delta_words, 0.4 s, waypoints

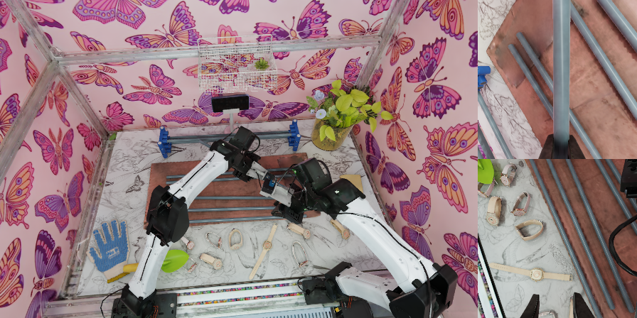R 105 739 321, -55 81 17, 33 3 94, 29. L 55 828 505, 48 85 19, -50 45 -74, 12. Camera 943, -1 83 56, 100 1 0

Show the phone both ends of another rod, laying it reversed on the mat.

R right 3 down 32 away 14 tipaway 1 ccw 5 tipright 3 open 1 L left 95 down 61 near 5 tipnear 23 ccw 32 tipleft 5 close 12
